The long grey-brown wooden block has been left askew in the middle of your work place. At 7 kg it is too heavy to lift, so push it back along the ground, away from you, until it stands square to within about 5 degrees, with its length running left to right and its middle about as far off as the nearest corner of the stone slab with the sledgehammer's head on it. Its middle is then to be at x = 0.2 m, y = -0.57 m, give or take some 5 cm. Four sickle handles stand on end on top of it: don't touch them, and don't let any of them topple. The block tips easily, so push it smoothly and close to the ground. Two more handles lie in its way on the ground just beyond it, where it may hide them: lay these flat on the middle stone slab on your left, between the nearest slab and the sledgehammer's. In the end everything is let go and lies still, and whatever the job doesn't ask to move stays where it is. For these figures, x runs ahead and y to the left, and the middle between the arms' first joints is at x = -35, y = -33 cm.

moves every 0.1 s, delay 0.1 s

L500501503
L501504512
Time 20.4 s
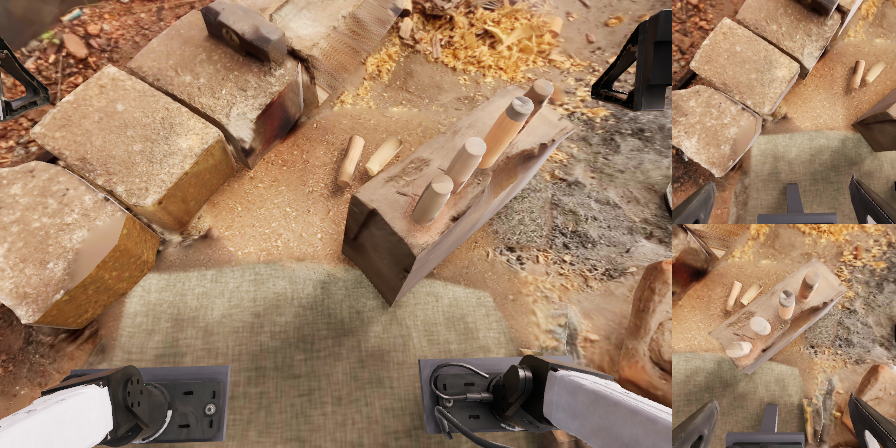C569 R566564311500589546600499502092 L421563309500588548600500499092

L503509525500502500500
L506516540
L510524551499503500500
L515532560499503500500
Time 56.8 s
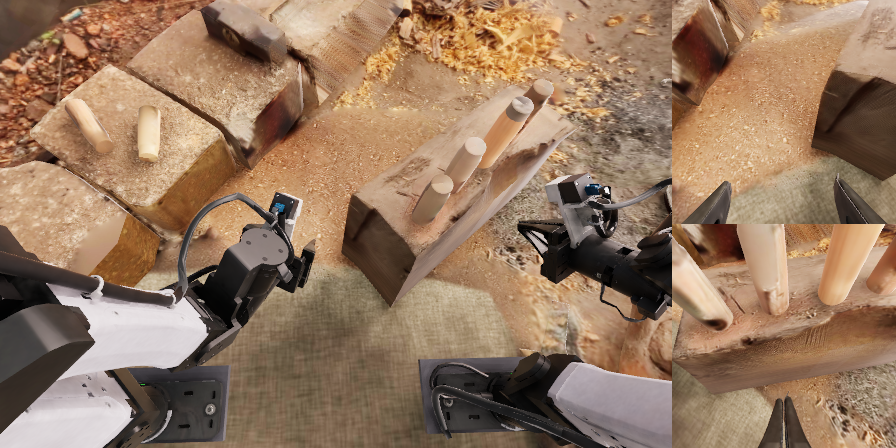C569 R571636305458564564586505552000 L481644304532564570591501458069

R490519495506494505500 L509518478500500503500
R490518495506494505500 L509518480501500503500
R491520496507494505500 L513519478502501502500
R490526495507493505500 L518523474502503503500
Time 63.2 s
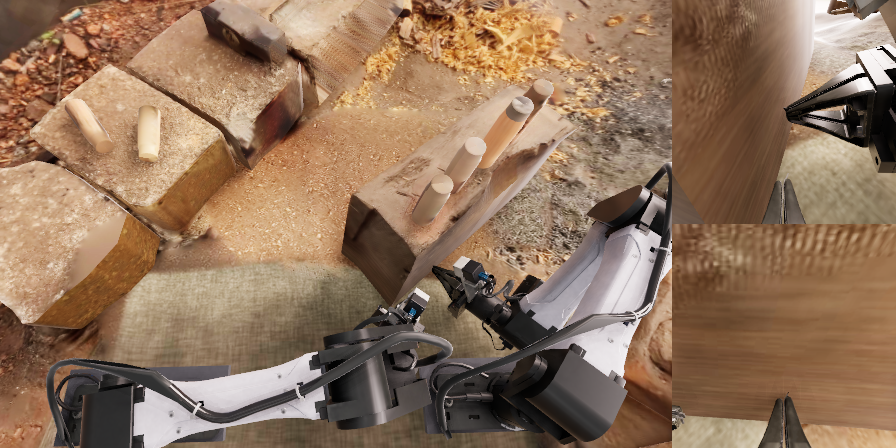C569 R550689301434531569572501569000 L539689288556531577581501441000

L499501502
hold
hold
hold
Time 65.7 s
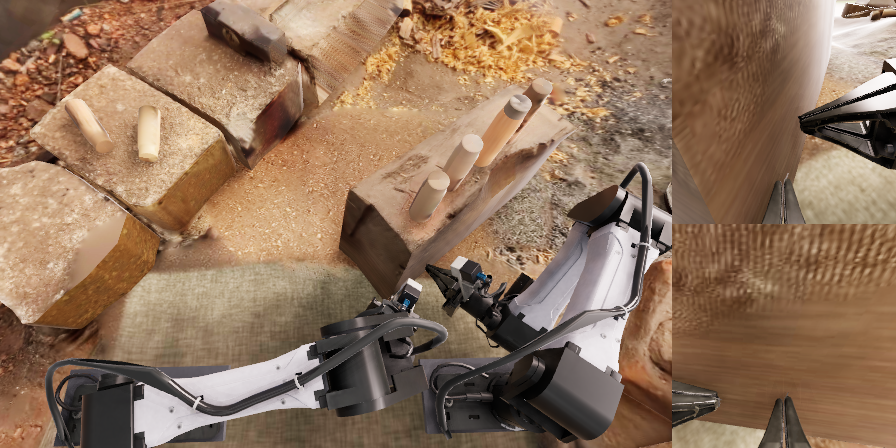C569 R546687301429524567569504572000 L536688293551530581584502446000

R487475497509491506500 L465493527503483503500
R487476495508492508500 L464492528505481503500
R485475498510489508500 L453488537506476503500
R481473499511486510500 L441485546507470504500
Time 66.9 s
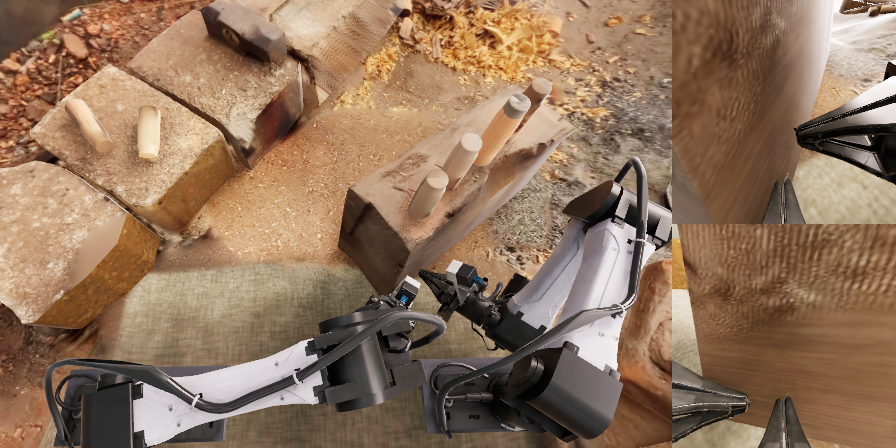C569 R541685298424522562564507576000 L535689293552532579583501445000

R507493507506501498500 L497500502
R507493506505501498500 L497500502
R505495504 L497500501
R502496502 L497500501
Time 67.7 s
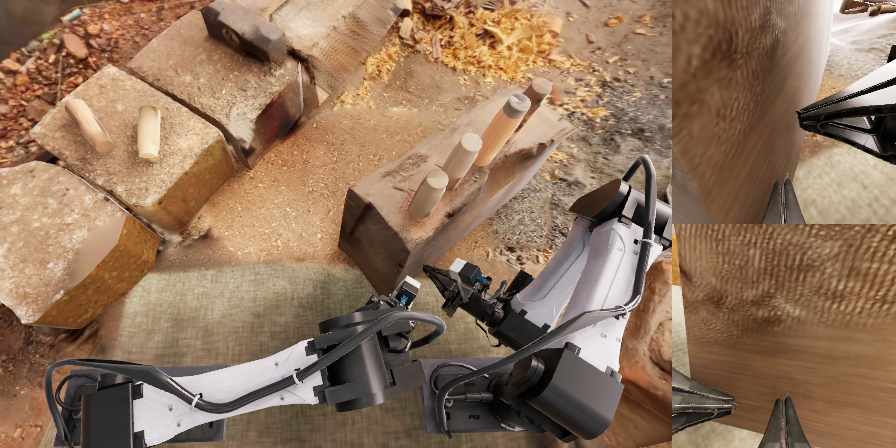C569 R543684300425520563565500576000 L535689293552532579583501445000

L498500501
L497500501
L498500501
L498500501
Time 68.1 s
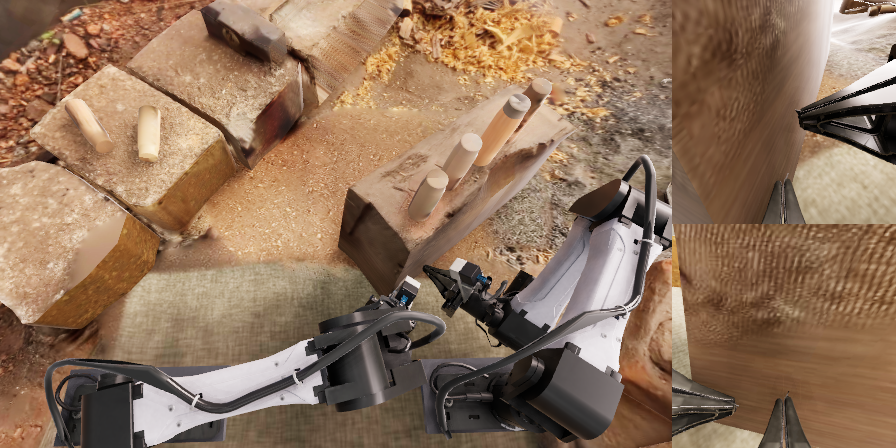C569 R543683300425520563565501576000 L535689293552532579583501445000

R506514502495502494500 L497501500499500501500
R512526505490505488500 L497502499497502502500
R508518508496502489500 L491500505499498502500
R501506511502499493500 L487497512500494501500
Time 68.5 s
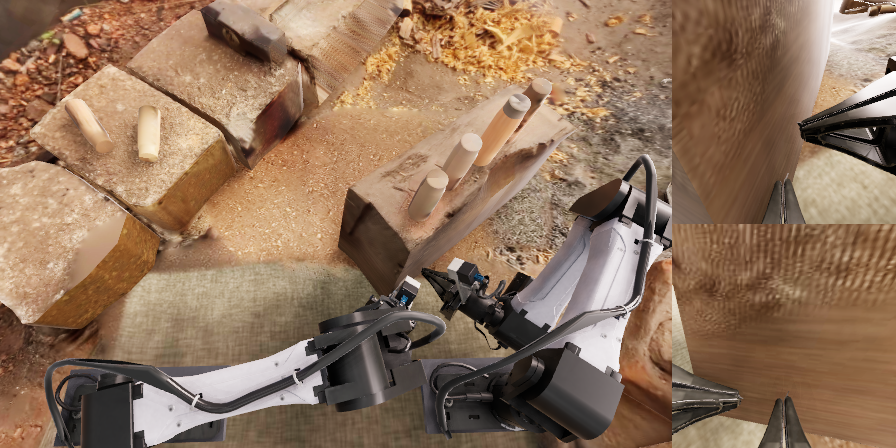C569 R544686299427526563566506575000 L535689293552532579583501445000

R494493508506495500500 L479492520503488501500
R486487501505492507500 L471489528505483501500
R483482496507490511500 L462485535507477501500
R479474494510487514500 L453482543509471501500
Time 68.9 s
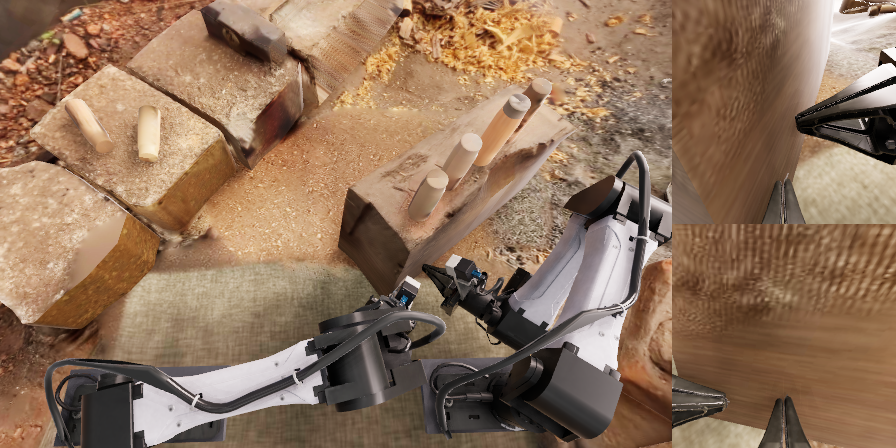C569 R544686301427527563566501575000 L535689293552532579583502445000

R479475495510486513500 L453480544508471501500
R480479495508486512500 L455479544508472500500
R482485498507487509500 L454480544507472500500
R487491503507489505500 L451481546507471501500
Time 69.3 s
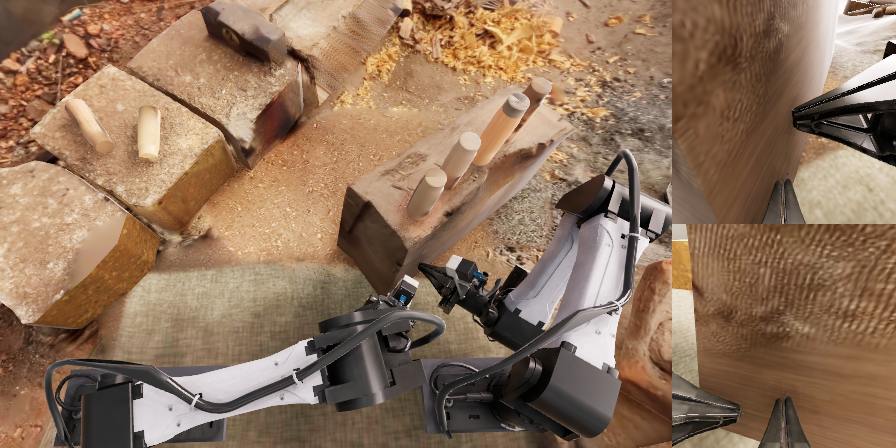C569 R540682300422518560561501579000 L534688294550531581585502447000

R488493506507489504500 L448482547508469500500
R488495508507489502500 L447482548509468500500
R488497510507489500500 L445483549509467500500
R490498509506491499500 L446484547508468501500
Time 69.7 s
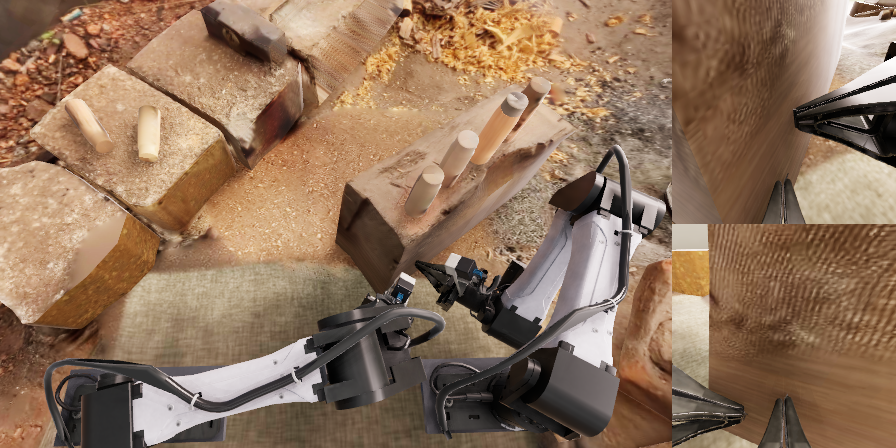C569 R539680301418514555556501583000 L532687295547531583586502450000

R490499512506492498500 L444485548508467501500
R500500500500500500500 L500500500500500500500
R500500500500500500500
R503500496 L503500499
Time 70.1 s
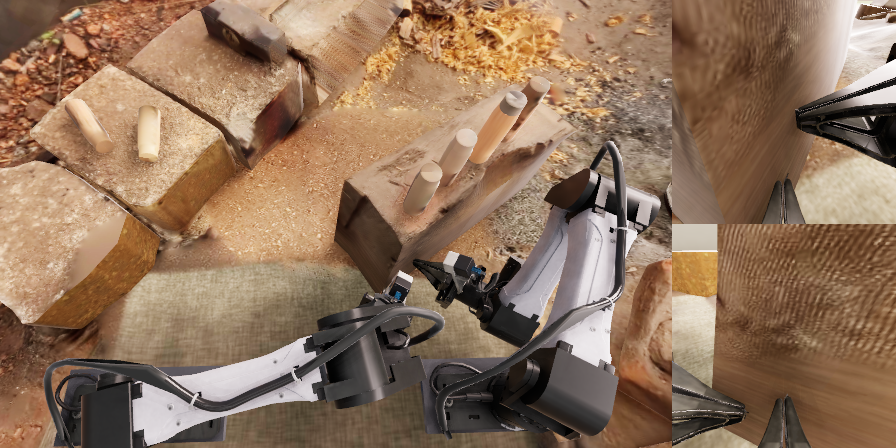C569 R538680302417513554554500584000 L531687296546530584588501452000

R502500496 L503500500
R504497501507500496500 L503500500
R504497504508500495500 L503500500
R503498503505500497500 L503500500
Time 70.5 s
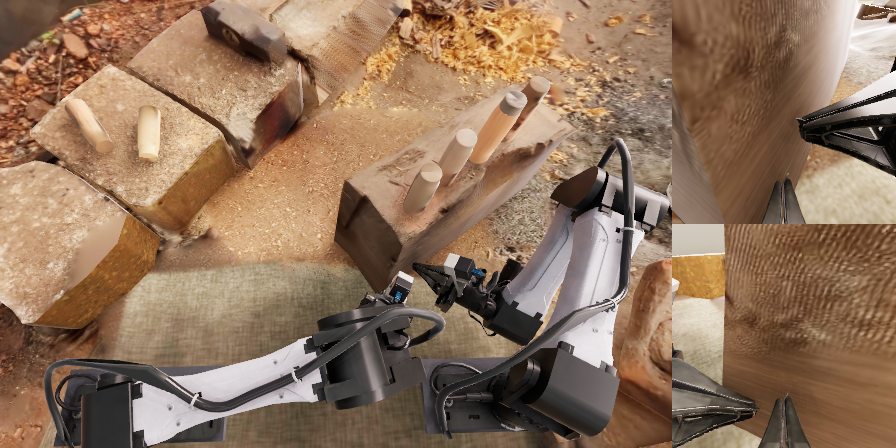C569 R537680300416514553554504584000 L531687296545530584588502452000

R503498503504500498500 L502500500
R503499504503500498500 L502500500
R503499503503500499500 L503500500
R502500502 L502500500
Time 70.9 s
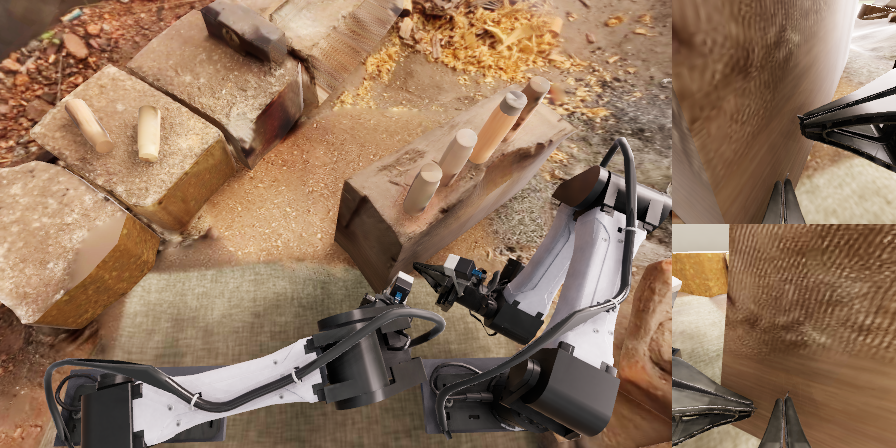C569 R538680300416513553554501584000 L531687296545530584588502453000

R501500502 L502499500
L502499500
L502499500
L502499500
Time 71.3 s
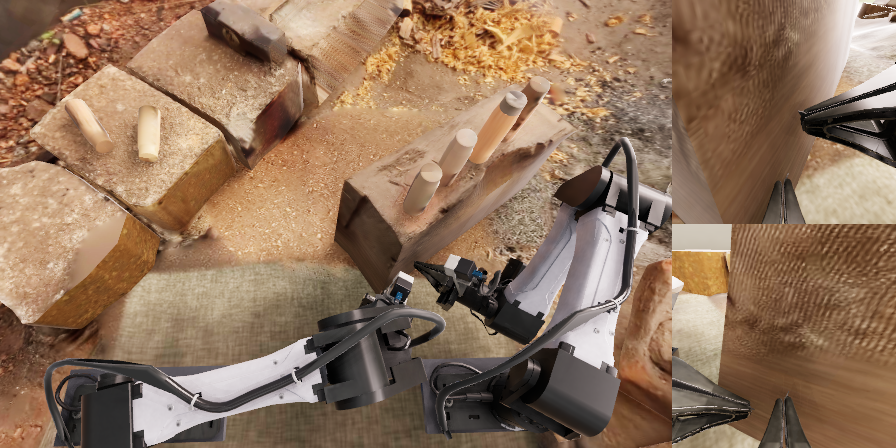C569 R538680301416513553554498584000 L531687296544530584588502453000

L502499500
L502499500
L502499500
L502499500
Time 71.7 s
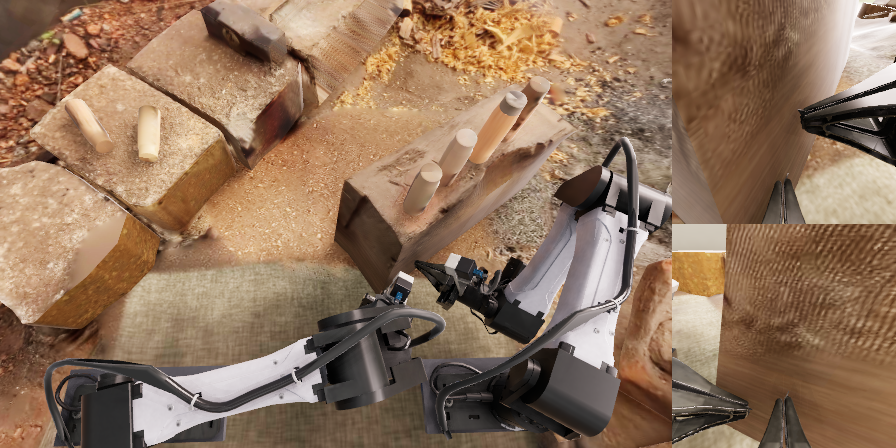C569 R538680301416513553554499584000 L531687296544530584588502453000

R499501498 L502499500
R499501498
R508514501496505495500 L502501498498503500500
R516527504492510490500 L502503497496505500500
R518527506494510489500 L501503496496505501500
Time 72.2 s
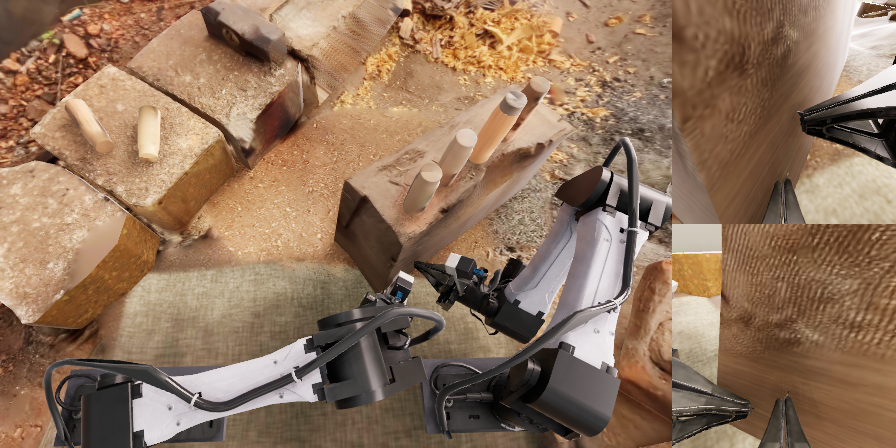C569 R539681301417515554555501583000 L532688296545531584588502452000

R514527507493510489500 L501501496497504500500
R508526507492509490500 L500499497
R501520505492506495500 L497496501500499499500
R496512503492503499500 L493494506501497499500
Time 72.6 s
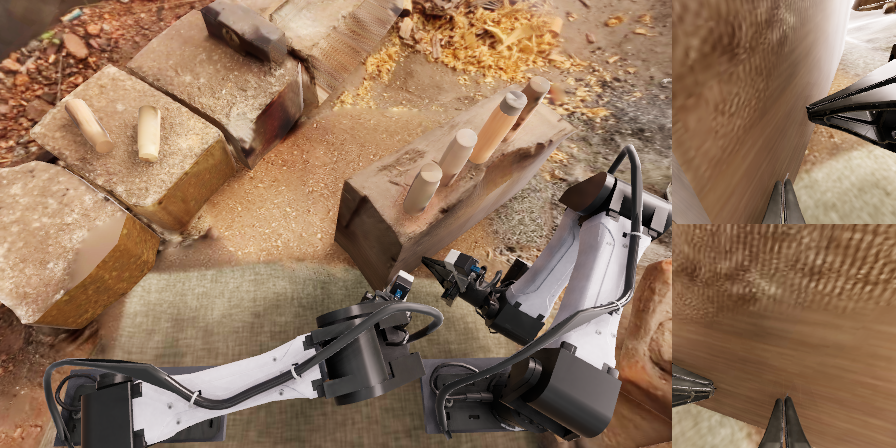C569 R544687305425524562563494578000 L532689296547533582586502449000

R491503502497498502500 L483489516504490499500
R488497503501494502500 L473484526506483499500
R484492505505490502500 L462480535509475499500
R480488508509486503500 L451476543511468499500
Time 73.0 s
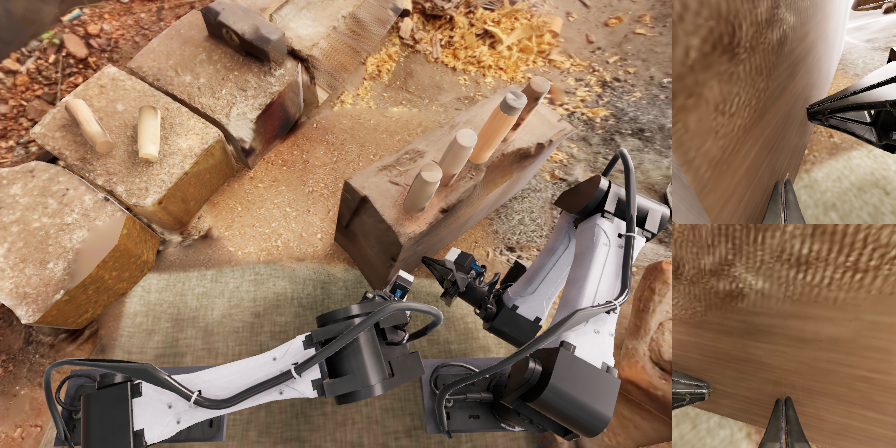C569 R544687306426524563565498576000 L532689296548533581586502449000

R480488510509486502500 L450476544511467499500
R500500500500500500500 L500500500500500500500
R500500500500500500500 L500500500
R497499496 L499499502
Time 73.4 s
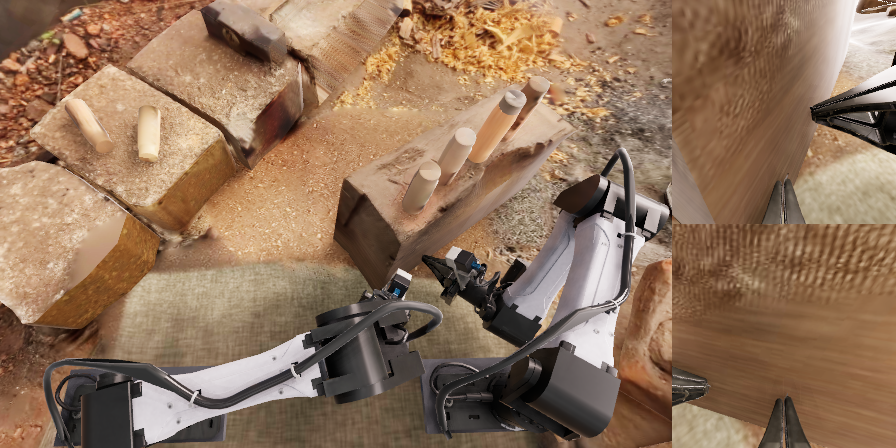C569 R544687306426524563565498576000 L531689297546533582587501451000

R498500496 L499499502
R499499498502498499500 L499499502
R500497501503499498500 L499499502
R501497502503499498500 L498499502
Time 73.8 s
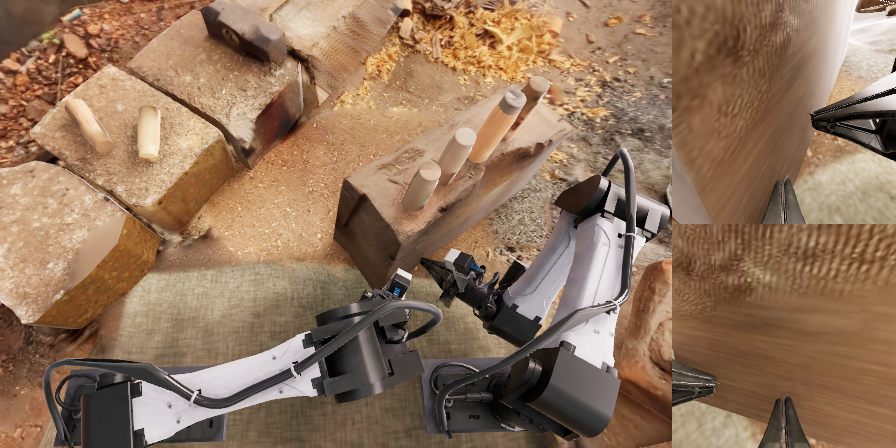C569 R543687305425523562563500577000 L531689297546533582587501450000

R501497502 L499499502
R501497501 L499499502
R501497501 L499499502
R501498501 L499499502
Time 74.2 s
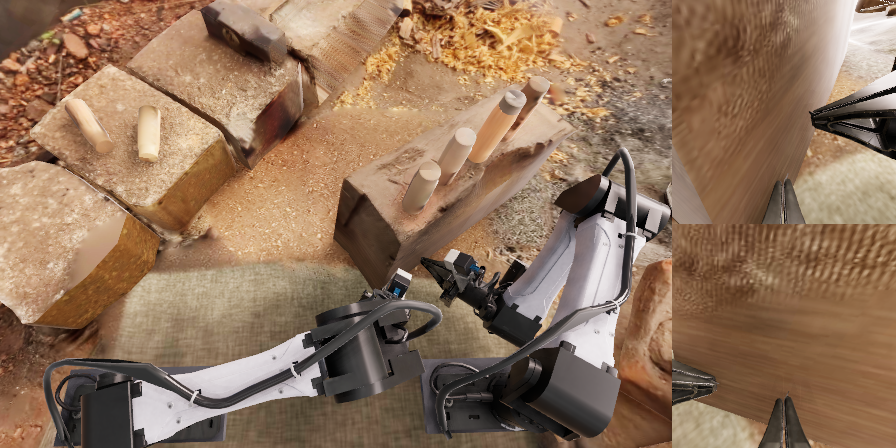C569 R544687305425523562563497578000 L531689297546533582587501450000

L499499502
L499499502
L499499502
L499499501
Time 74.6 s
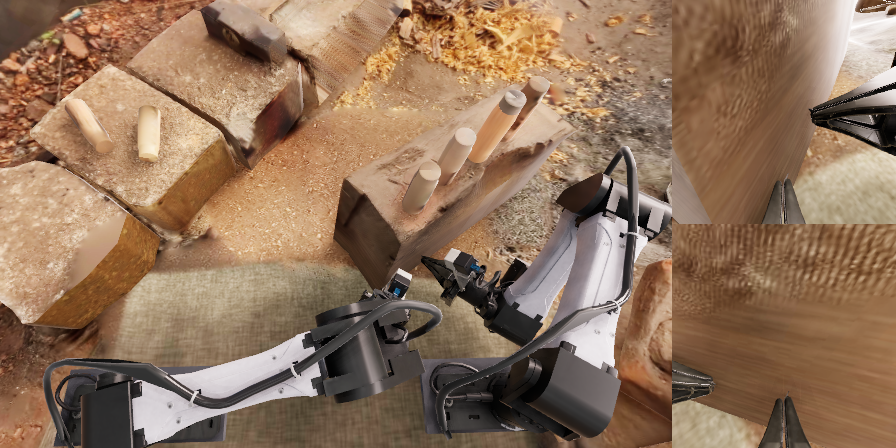C569 R544687305425523562563496578000 L531689297547533582587501450000

L499499501
L499499501
L499499501
R496504500497499499500 L489496508501494500500
R493507499494498498500 L478494515502490501500
R492500501498496500500 L468489524504483501500
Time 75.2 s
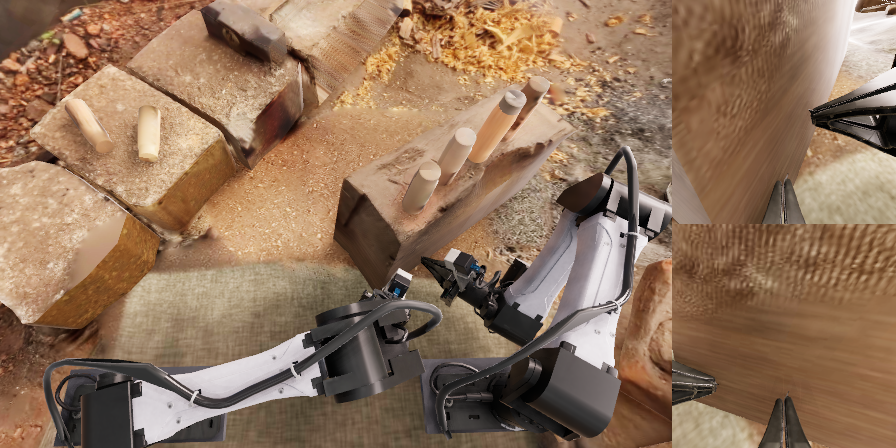C569 R543687305424524561562498578000 L531689297547533582587501450000

R491491504505494502500 L458484534507476501500
R491486504508492504500 L454481537509473501500
R489481503510490506500 L449480540510470501500
R488480505511489506500 L447480541510469501500
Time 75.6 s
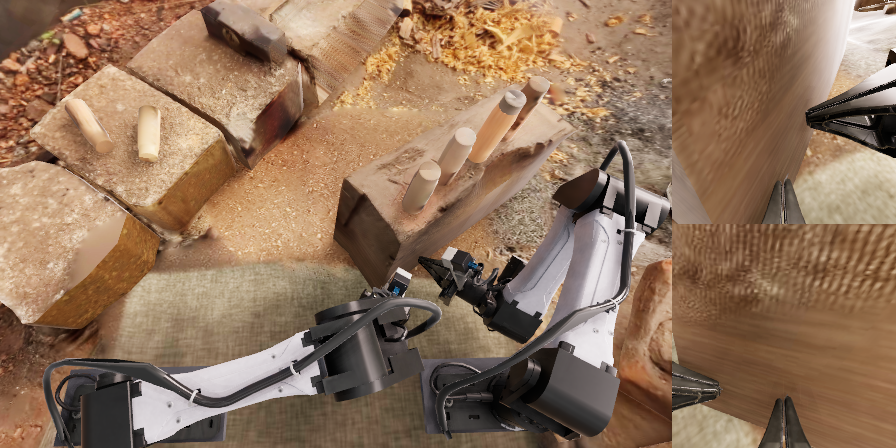C569 R542686305423524559561499579000 L531689297547534581586501449000

R486478506513487507500 L446480542511468501500
R487482508511488506500 L444480542511467501500
R488486509508488505500 L443481543511466501500
R488489511507489503500 L442481544511465500500
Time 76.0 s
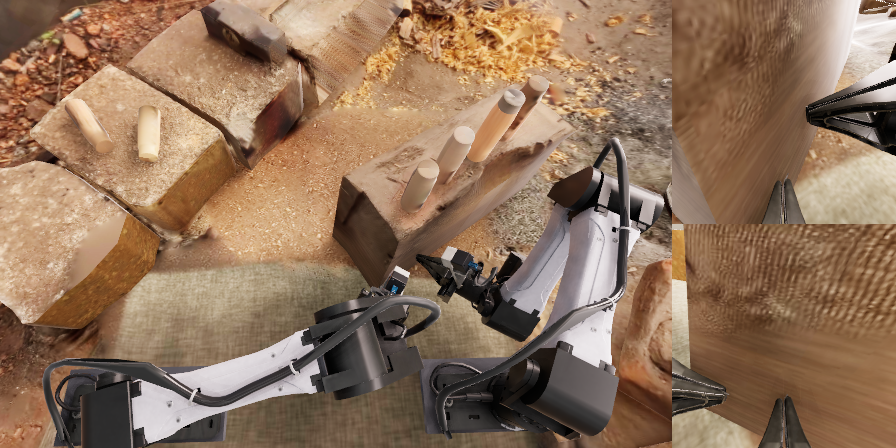C569 R540683306419519556556496583000 L530688298546533583587501451000

R489491513508490501500 L442481544511464500500
R489493514508491500500 L441482545511463500500
R490494515507491500500 L442482545511463499500
R490495516506491500500 L441482545511463498500
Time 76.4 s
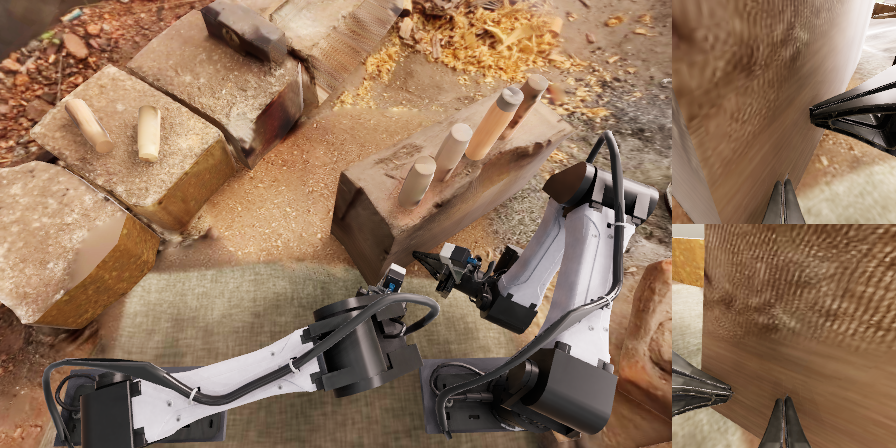C569 R538682307416516551551495586000 L528687300541531586590501456000

R490496518506492499500 L442482546511463498500
R490497518507493498500 L442483546511463497500
R500500500500500500500 L500500500500500500500
R500500500 L500500500500500500500
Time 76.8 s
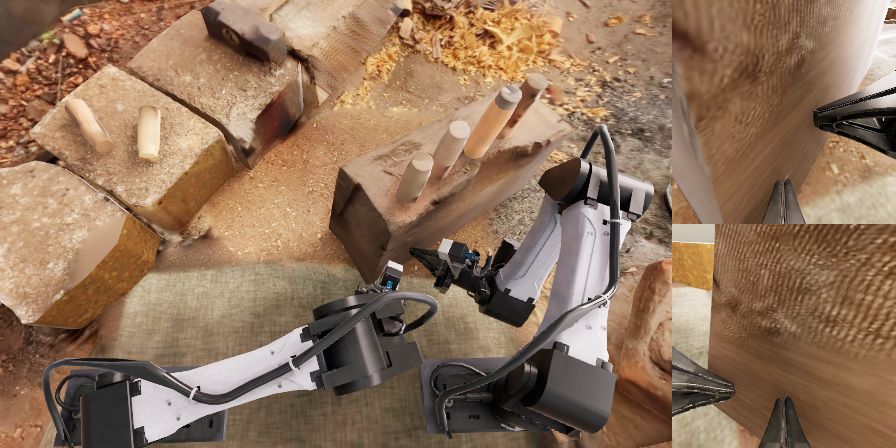C569 R537681309414514548548495588000 L526686302537529588592502461000

R504501496
R503501497
R504499500504500498500
R503499502504500498500
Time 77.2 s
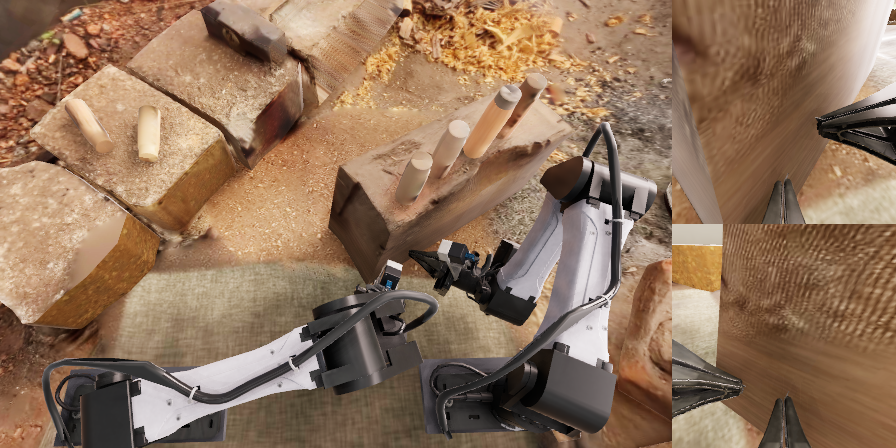C569 R536682307413515547547498588000 L526686302536529589592502461000

R503499502504500499500
R508514500498505494500 L497505499498500500500
R514529497493509490500 L495510497497500501500
R514531498494509488500 L495511497497500501500
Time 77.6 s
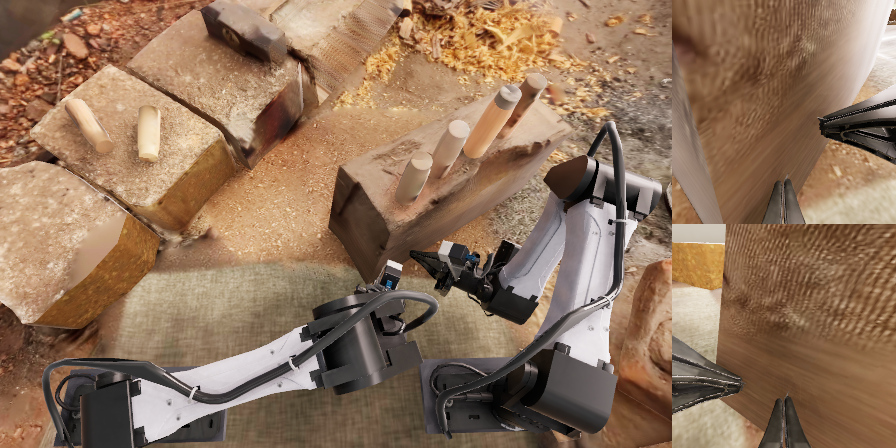C569 R537683307414516548549498587000 L526686302536529589592502461000

R507524504497506490500 L495511497497500501500
R499518507498503493500 L495510497497500501500
R496514504496502498500 L487506506499495501500
R493511499494500501500 L479501515501490501500
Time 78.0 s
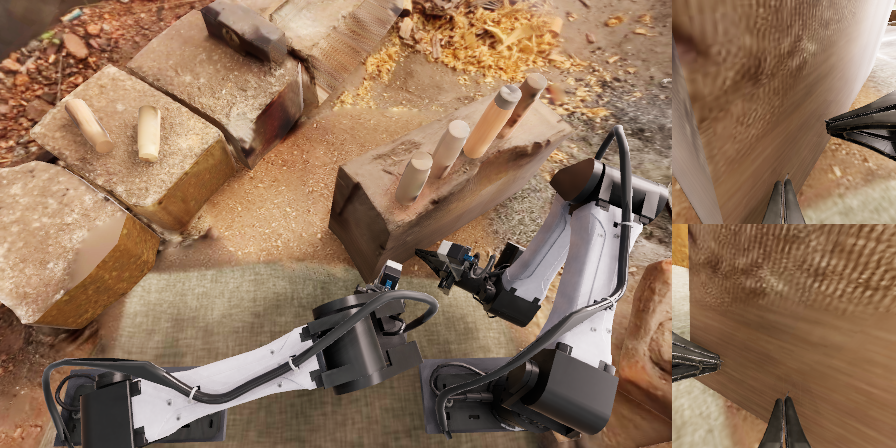C569 R541686310419523554553490584000 L526686302536529589592501462000

R492504499498498503500 L469496523504483500500
R491496501503495504500 L458490532506476500500
R489492501505492505500 L454488535507474500500
R487486502508490506500 L450485538508471500500
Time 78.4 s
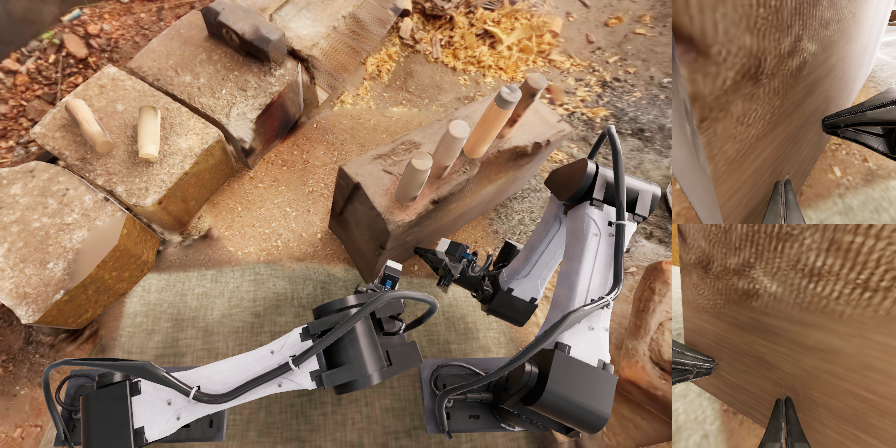C569 R540686310419523554553491584000 L526686302536529589592501462000

R485484504510488506500 L449486539509470499500
R484483506510487506500 L448485540509469499500
R485486508508488505500 L448485541509468498500
R486488509507489504500 L448486542509468498500
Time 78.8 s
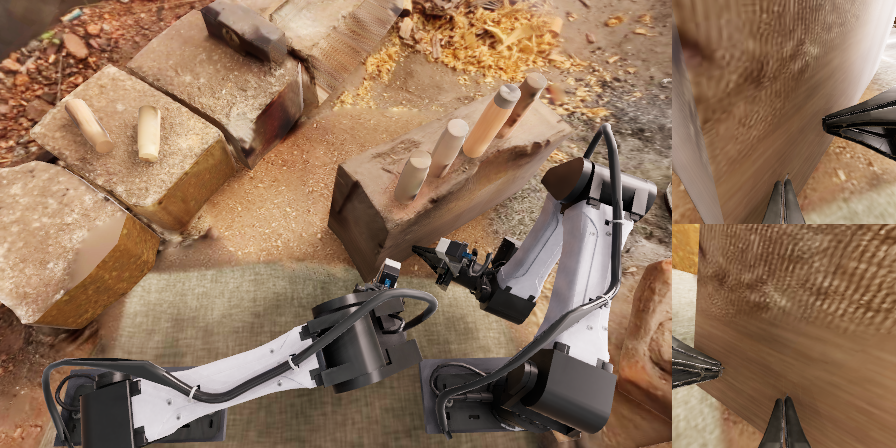C569 R538684311416519551550489586000 L525686303534528590593501464000

R487490512506490502500 L448486544509467497500
R500500500500500500500 L500500500500500500500
R500500500500500500500
L500501497
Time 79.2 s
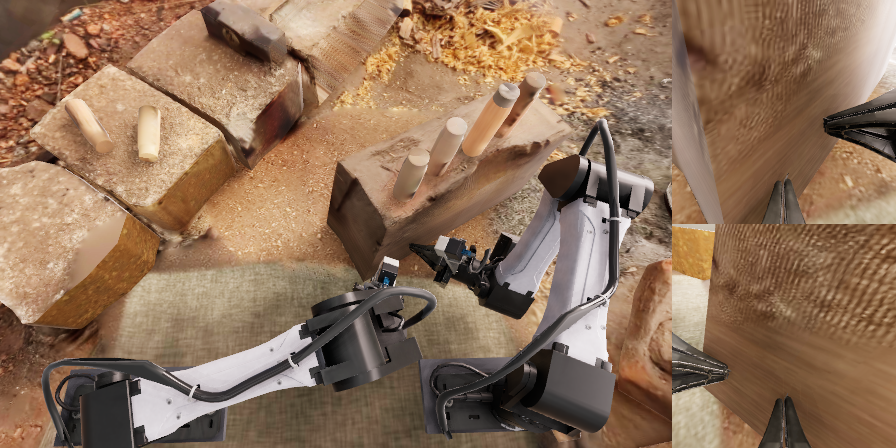C569 R537683311414517548547489588000 L524685304532527591594501466000

L500501497
L500500498
R497511500493502498500 L489502505501493499500
R495520499485505497500 L479504512502488499500
R494513503490502498500 L469497521505481498500
R492505506496499499500 L460491530507475498500
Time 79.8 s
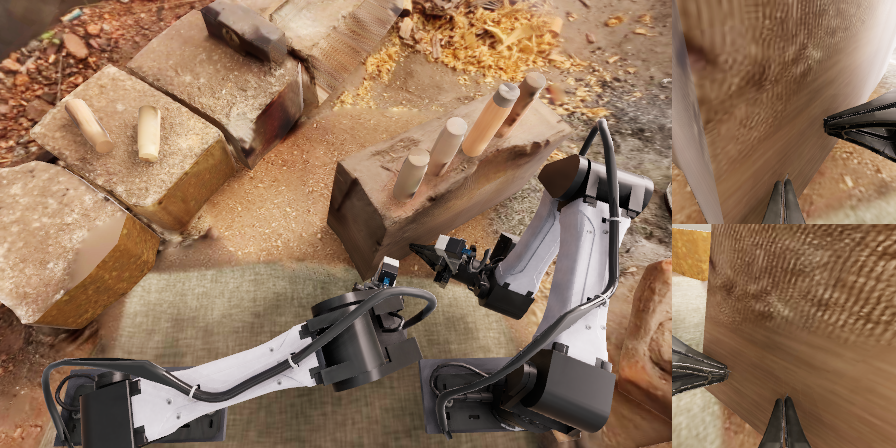C569 R537683311414517548548492588000 L524685304532527591594501467000

R490498507502496500500 L455488533508472498500
R489493509505493500500 L451486536509470498500
R500500500500500500500 L500500500500500500500
L500500500500500500500
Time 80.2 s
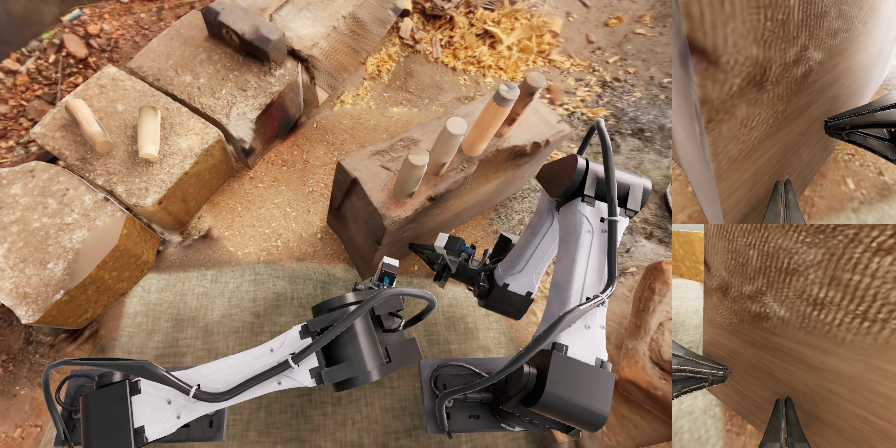C569 R537683312415518549548494587000 L524685304531527591595501468000

L498500502
L498500502
R499507502497502498500 L492502507501495500500
R499515502492504496500 L485504512502491499500
R497507505497501497500 L475498521505484499500
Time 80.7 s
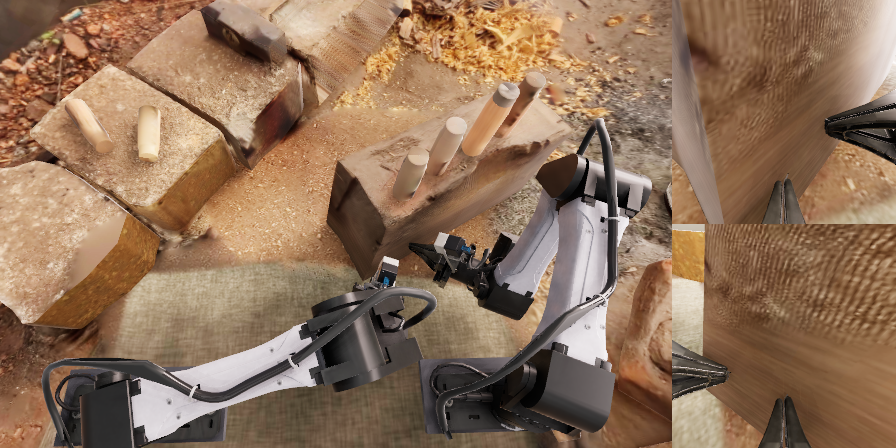C569 R537683312415519549549494587000 L524685304531526591595501468000

R494498507502497499500 L465491530507478498500
R494497506502497499500 L465491530507478498500
R492492509506495500500 L459488535508474497500
R490487512509492501500 L453484541510470497500
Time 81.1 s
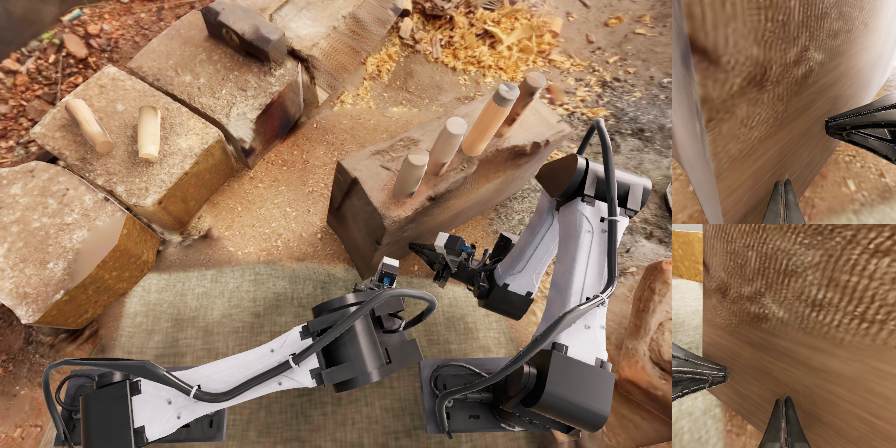C569 R537683312415519549549494587000 L524685305530526592595501469000

R489488514508491501500 L452484542509470496500
R489491514506492501500 L453485541509470496500
R489492515505493500500 L454486544509470495500
R489494517504494499500 L455487545509470495500
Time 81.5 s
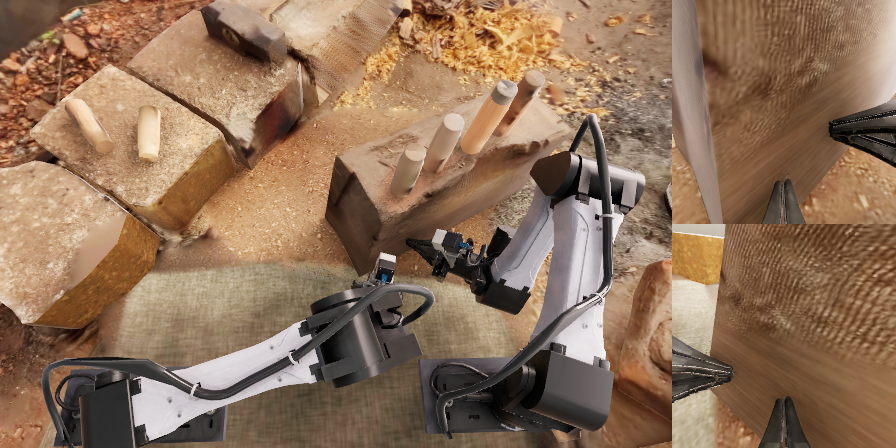C569 R535681314412516545544490589000 L523684307525523594597501474000

R500500500500500500500 L500500500500500500500
R500500500500500500500 L500500500500500500500
R502500495 L499499498
R502500497 L499500497
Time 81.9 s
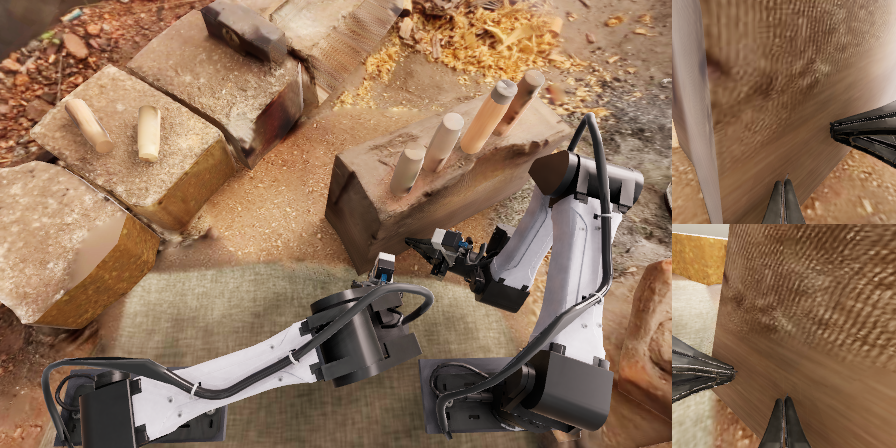C569 R535681314412515544543490590000 L522684308524522595597501476000

R502499498 L499500498
R503498500 L499500498
R503499500 L499500497
R504513496493504498500 L498507496
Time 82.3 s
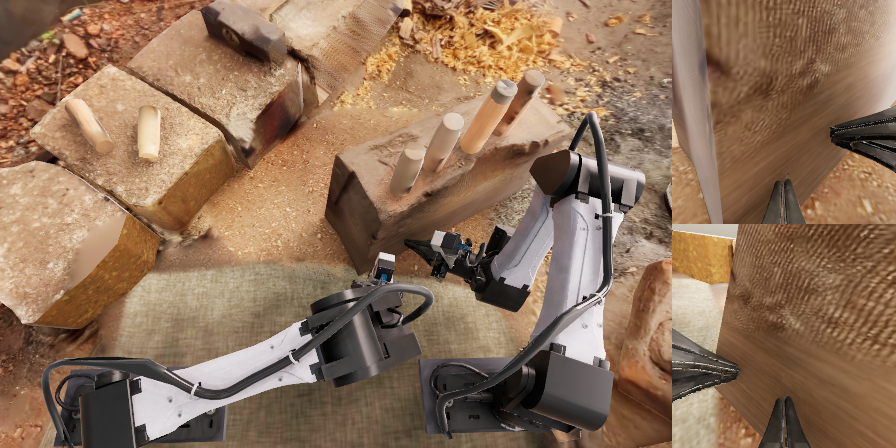C569 R534681313411515544542488590000 L522684308524522595597501476000

R506528491486507496500 L496513494499499501500
R507529492487507495500 L496515494
R503524499492506494500 L496514494
R498519503494504496500 L496514494
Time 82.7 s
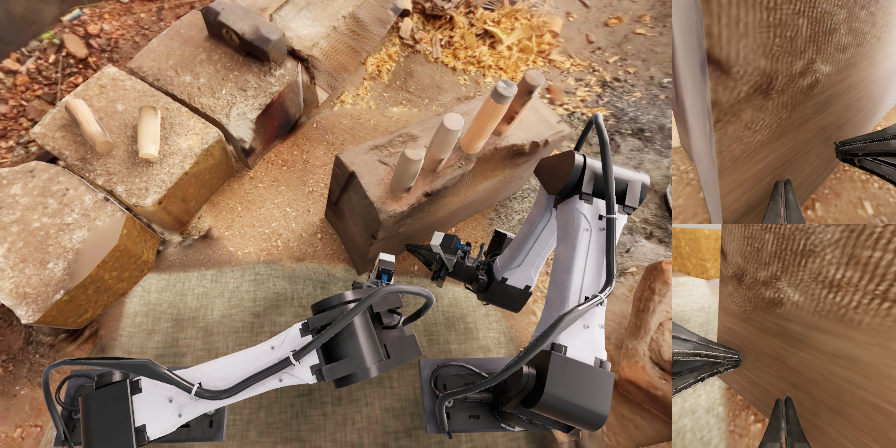C569 R536685312413521545546496589000 L522684308522521595597501477000

R496514502495503498500 L491510501499498501500
R494510500494501501500 L487507508500495500500
R493502500499497503500 L478500517502489499500
R491494503504494503500 L469493527504482498500
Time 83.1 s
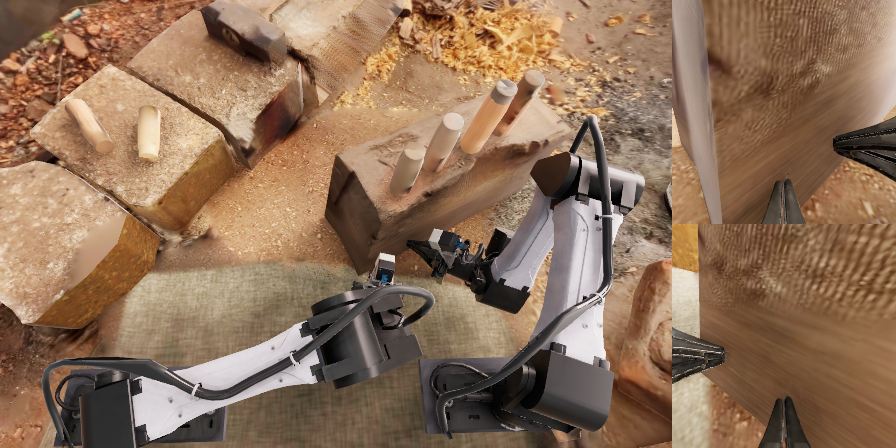C569 R536686314415523548548493587000 L522684308522521595597501477000

R491493503505494503500 L469493527504482498500
R489488506508491503500 L463490533505479497500
R487483510511489504500 L458486540506474496500
R486484512511488504500 L452487538507471497500
R500500500500500500500 L500500500500500500500
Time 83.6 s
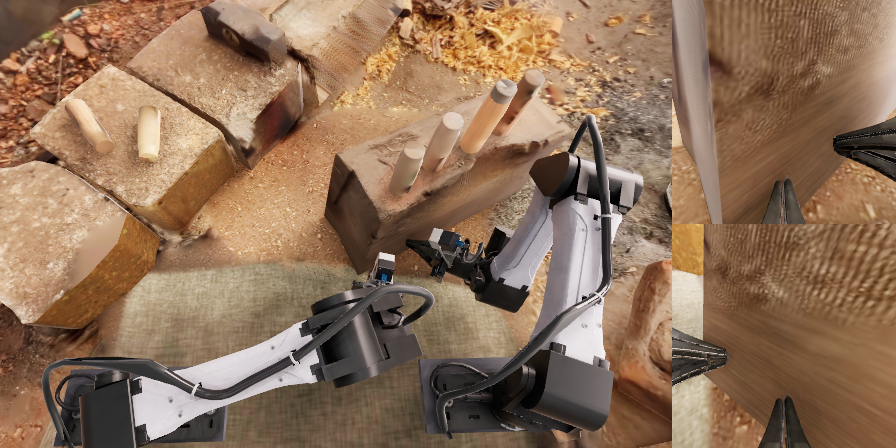C569 R536686314414521547547493588000 L522684308521521595598501478000

L500500500500500500500
R503500495 L503499503
R502500497 L503499503
R502499498 L503499503
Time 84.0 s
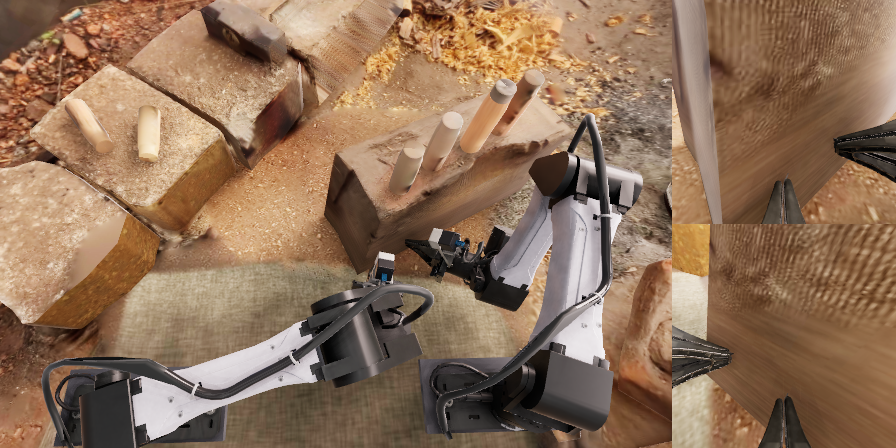C569 R536685314414520546546493589000 L522684308520521596598501479000

L503499503
L503499503
R498504500495501500500 L496503507500497500500
R494509500491502500500 L489507511501494500500
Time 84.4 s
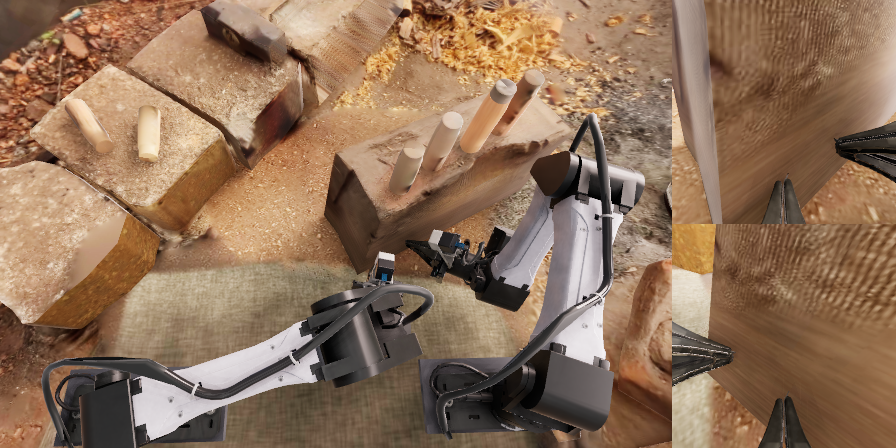C569 R536685314414520546545491589000 L522684308520521596598501479000

R493500504496499501500 L479500520503488498500
R493492507502496502500 L470493530505482497500
R494492506503496501500 L470493530504482497500
R492487509507494502500 L463490534506478497500
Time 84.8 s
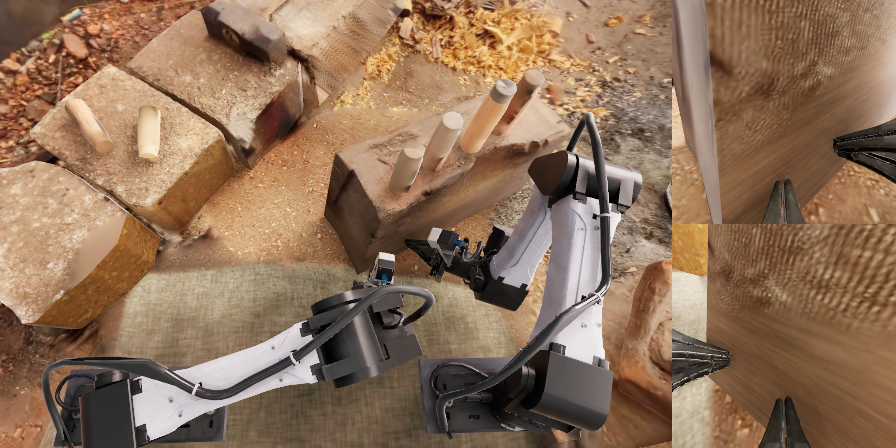C569 R535685314414521546546493589000 L522684308519520596598501480000

R490482512510492502500 L455487538507473497500
R489484514509491502500 L452488538508471497500
R489487516507492501500 L449490537508470498500
R490491518506493500500 L447492537508469498500
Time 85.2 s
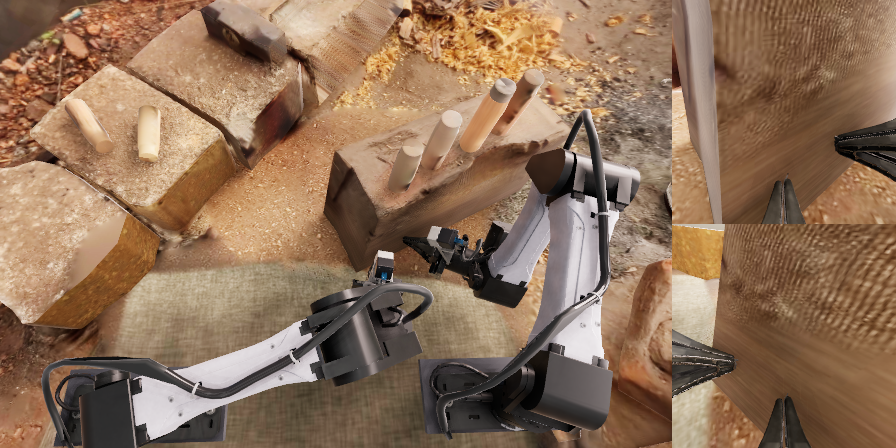C569 R534683316412518543542490590000 L521683310516519597599501484000

R500500500500500500500 L500500500500500500500
L500500500500500500500
L503499499
L502499499
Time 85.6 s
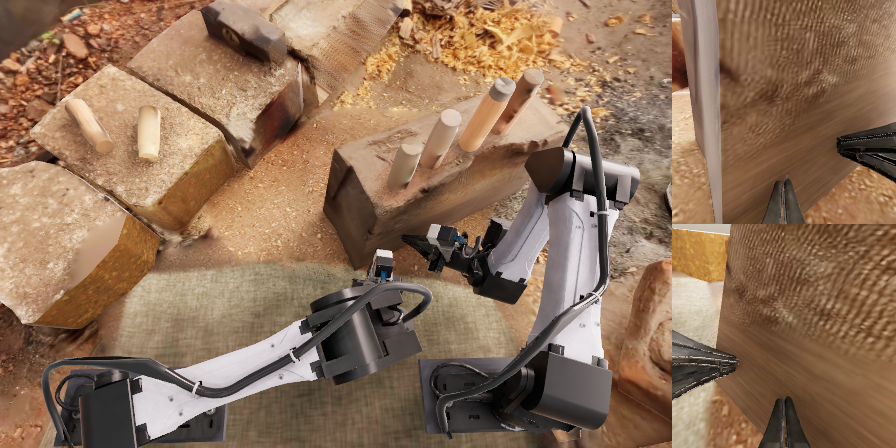C569 R533682316411517542541490591000 L520683310514518597599501486000

L502499499
R498510502494502498500 L494505503500498500500
R496519502488505497500 L485511507500495501500
R495510506493502498500 L474505514502488500500
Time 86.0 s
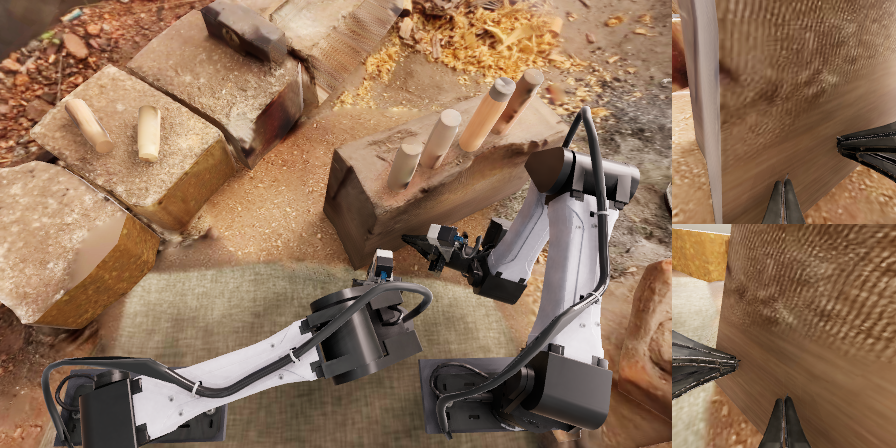C569 R533682316411517542541491591000 L520683310514518597599501486000

R494501509499499499500 L463498522504482499500
R494501509 L463498522504482500500
R492497514505497498500 L456495526505477499500
R490491518509494498500 L448493530506473499500
